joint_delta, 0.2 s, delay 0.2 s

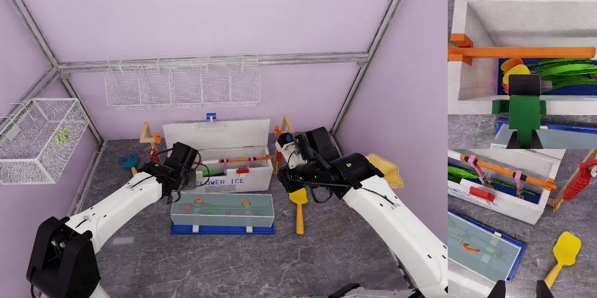R joints 21 77 81 -58 0 -1, 320 -185 252, 54 21 -81, 37 -93 0, 29. L joints -30 97 78 -40 -17 -27, 391 131 154, 56 0 -83, 2 -100 1, 9. Camera -62 11 809, 67 -3 -74, -5 -100 -1

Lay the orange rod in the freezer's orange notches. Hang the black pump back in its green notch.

R500500500500500500501 L504508477522500504491
